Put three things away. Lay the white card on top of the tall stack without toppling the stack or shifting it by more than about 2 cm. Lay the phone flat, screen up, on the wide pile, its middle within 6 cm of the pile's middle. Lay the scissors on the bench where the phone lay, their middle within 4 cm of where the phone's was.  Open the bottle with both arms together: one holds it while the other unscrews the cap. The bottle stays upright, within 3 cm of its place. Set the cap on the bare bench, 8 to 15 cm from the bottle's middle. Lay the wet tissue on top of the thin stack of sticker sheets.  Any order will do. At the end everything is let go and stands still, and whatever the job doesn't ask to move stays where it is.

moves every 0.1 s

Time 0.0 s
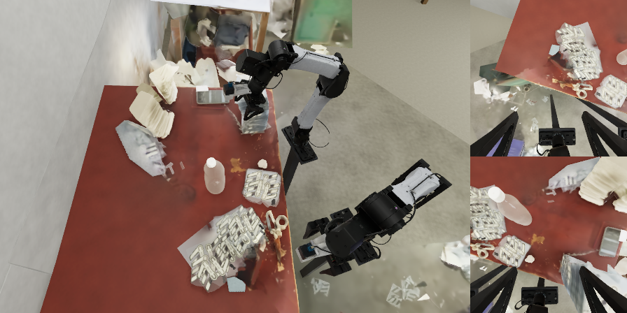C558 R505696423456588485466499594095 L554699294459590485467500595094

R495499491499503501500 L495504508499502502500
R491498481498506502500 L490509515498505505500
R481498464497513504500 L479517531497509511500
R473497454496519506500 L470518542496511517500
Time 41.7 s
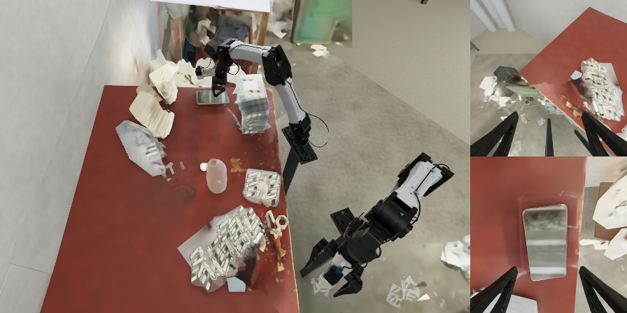C558 R475749503471596499497500600094 L557702278447572455435501576094

R500520499499494500500
R501516499499496499500
R503515499498497498500
R505515498497498498500
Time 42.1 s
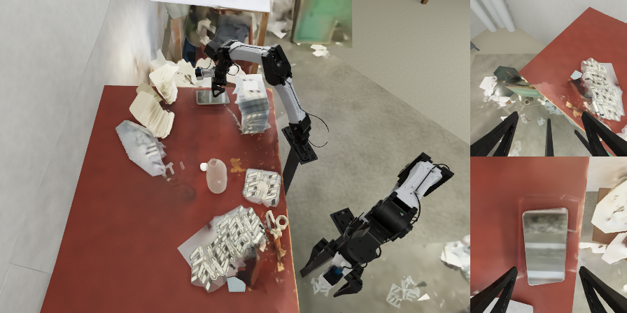C558 R474750503469595499494499600094 L557702278447572455435501576094

R505515497497498497500
R505514497497499497500
R504511498498499498500
R503506499
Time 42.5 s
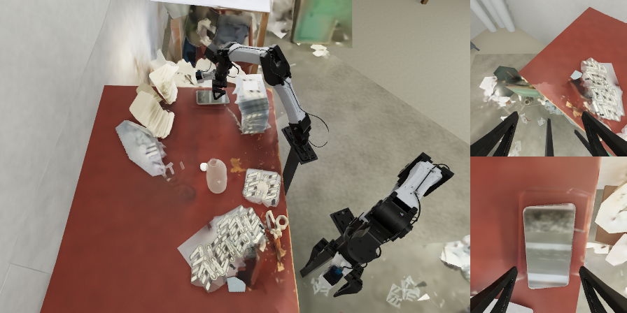C558 R475754502471596496492502600094 L557702278447572455435501576094

hold
R500498501
R500498501
R500498502
R500498501
R500498501
R500498501
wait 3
R498506502500501500500
R497514503
R497520503
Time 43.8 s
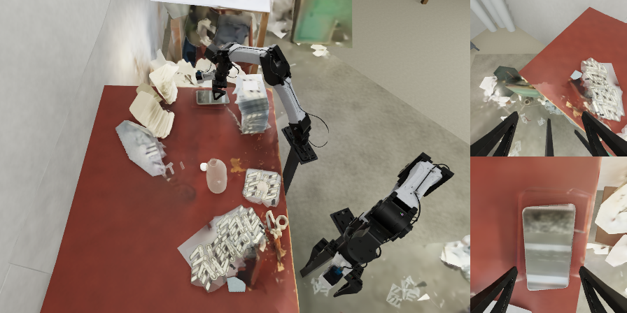C558 R475755502470595497492501600094 L557702278447572455435501576094

R499526501
R501524500
R500518500
R499512501
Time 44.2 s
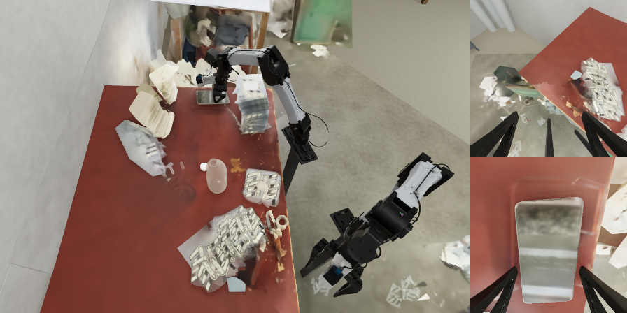C558 R475760502471596496492501600094 L557702278447572455435501576094

R500510501
R501509500
R502509499
R502508499
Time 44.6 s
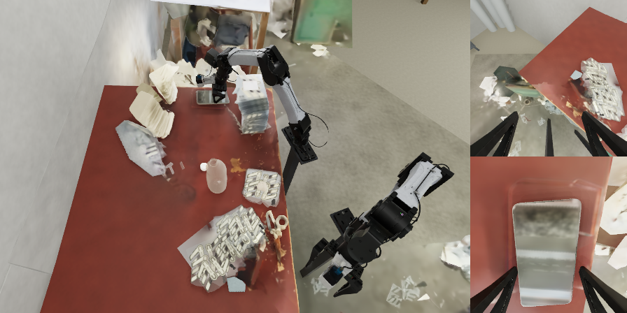C558 R474760503470595497492501600094 L557702278447572455435501576094

R502508499
R502508498
R502507498
R502504499499501499491
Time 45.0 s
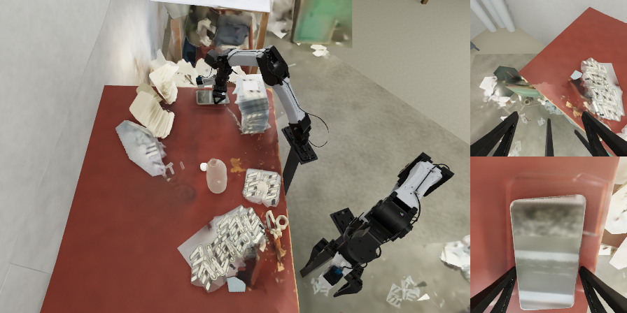C558 R475762502471596496492502600092 L557702278447572455435501576094

R500501500500501499491
R500500500500501500482
R500500500500501500482
R500500500500501500482
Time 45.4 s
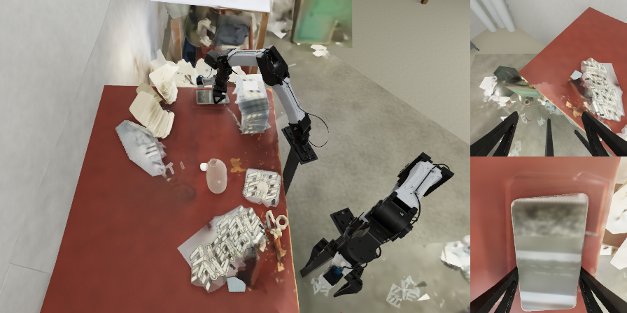C558 R475762502471596496493502600086 L557702278447572455435501576094

R500500500500501500491
R500500500500500500491
R500500500501500500491
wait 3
R501491500
R501481500
R496470491
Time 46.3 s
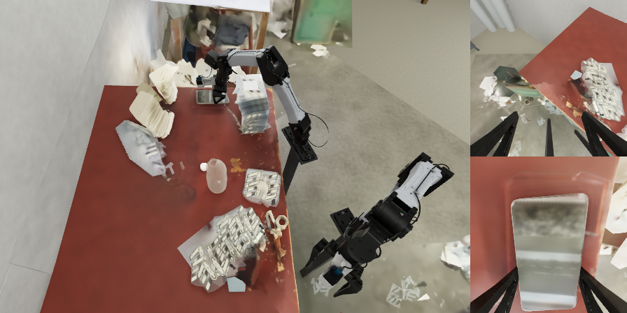C558 R475762502471596496493502600086 L557702278447572455435501576094

R491459483501500502490
R483442468502499504490
R474427454504498507490
R471412444505497510490
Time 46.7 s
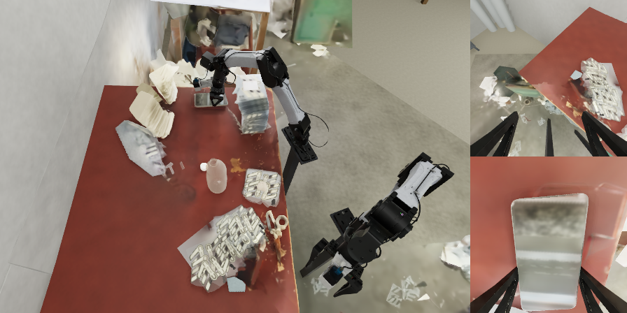C558 R472756491475597494492504600086 L557702278447572455435501576094

R473405440505497512490
R482408438504497511490
R491415437503497509490
R501423434502496507490
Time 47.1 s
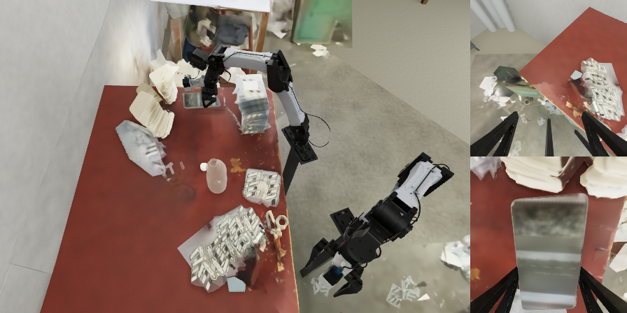C558 R465735471469595494486501599086 L557702278447572455435501576094

R507427432502494506490
R515429430502493506490
R519430430502493506490
R525433429502492507490
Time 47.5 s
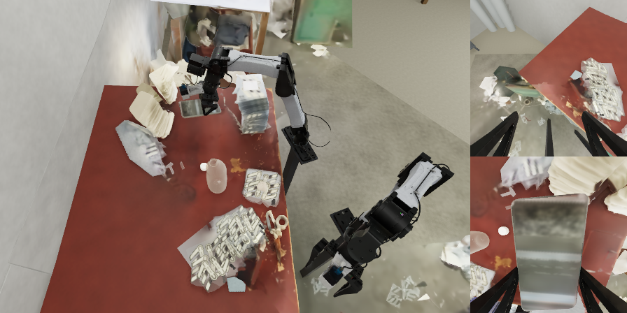C558 R467721447469595492475501597086 L557702278447572455435501576094

R528435429502492507490
R532440430502492507490
R535442431502493508490
R538447432502493508490
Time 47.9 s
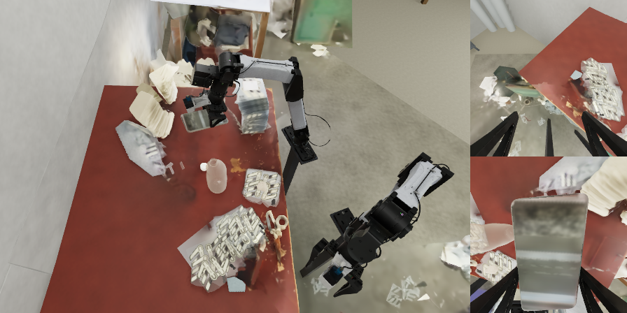C558 R475709421469594489463499593086 L557702278447572455435501576094

R540449434502494509490
R540453434502494509490
R540457435501495510490
R539465435501495509490
